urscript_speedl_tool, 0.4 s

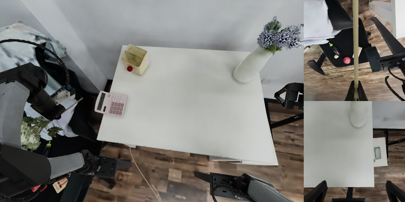R 382 403 171, 6 88 47, 99 1 -15, 93. L -430 551 176, -19 97 -15, 85 8 -52, 5. Camera 716, -7 92 39, 100 7 0

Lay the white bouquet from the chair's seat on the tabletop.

speedl(in_tool([0.000, 0.000, 0.000, 0.00, 0.00, 0.00]), a=5) # right
rq_move(0) # right
speedl(in_tool([0.200, 0.108, -0.061, 0.37, 0.04, 1.16]), a=5) # left
rq_move(248) # left
